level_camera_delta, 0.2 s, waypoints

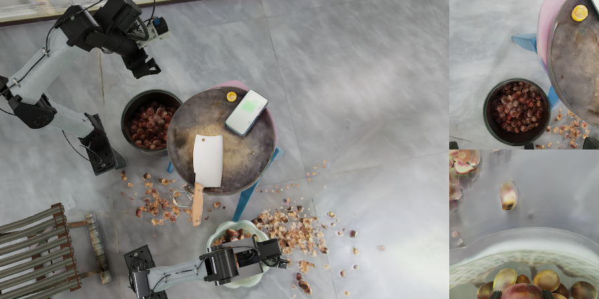R 125 1409 -5, 22 97 -7, -25 -1 -97, 29. L -206 887 529, 43 88 18, 43 -2 -90, 92. Camera 1468, 0 96 28, 100 0 0

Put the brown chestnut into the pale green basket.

R501506501500500500471 L500500500
